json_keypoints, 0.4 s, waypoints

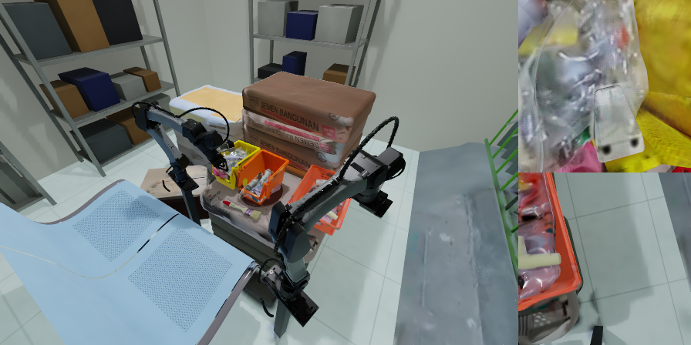R 280 -440 295, 47 2 -88, 3 -100 -1, 92. L 154 190 128, 41 -29 -86, -23 -95 21, 47. Camera -290 -566 841, 50 56 -66, 74 -67 0
{"right": {"points": [223.2, -442.9, 400.5, 278.3, -384.1, 295.4, 281.3, -496.3, 294.1]}, "left": {"points": [104.7, 224.1, 232.1, 146.9, 157.8, 135.4, 162.0, 221.6, 121.5]}}

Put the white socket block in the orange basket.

{"right": {"points": [223.2, -442.9, 400.5, 278.3, -383.6, 295.4, 281.3, -496.8, 294.0]}, "left": {"points": [122.3, 210.5, 196.0, 162.0, 141.2, 100.3, 178.0, 204.8, 84.6]}}
